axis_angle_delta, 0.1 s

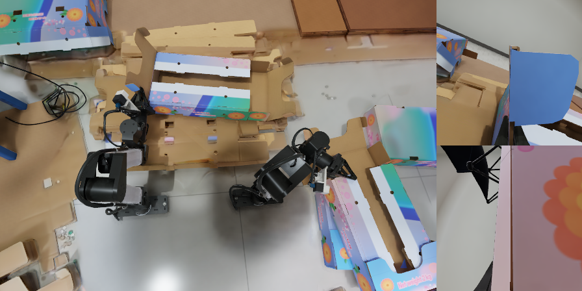R 12 -530 190, -66 -75 -2, 5 -1 -100, 25. L 388 192 232, 98 -7 16, -13 -90 41, 3. Camera -151 -29 1017, 36 -6 -93, -8 -100 3

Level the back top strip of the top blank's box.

right position: 0.2 -0.1 -0.4; rotation: -0.59 0.79 0.15 2.5; gripper: 2.4
left position: 0.0 0.0 0.0; rotation: 0.89 0.29 -0.34 0.1; gripper: 0.0
